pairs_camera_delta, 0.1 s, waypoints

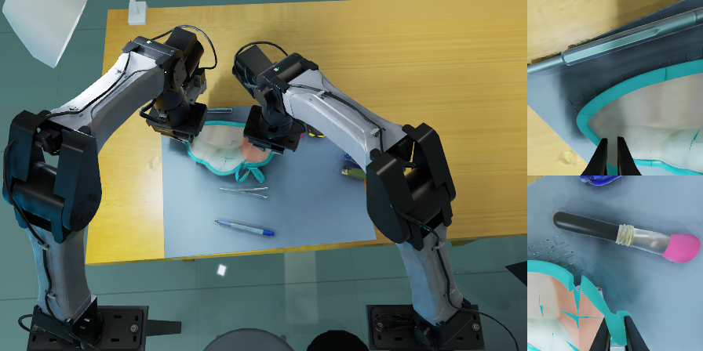R 11 -59 867, -10 35 93, 96 29 0, 13. L -156 -80 877, 7 40 91, 96 22 -17, 9. Camera 839, 1 -33 -94

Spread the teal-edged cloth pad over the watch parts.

R: position x=-4 y=-6 z=+3 rotation rx=+1.7 ry=-0.3 rz=+1.0 grip=-2 | L: position x=-3 y=-8 z=+5 rotation rx=+1.9 ry=+0.1 rz=+0.0 grip=-4
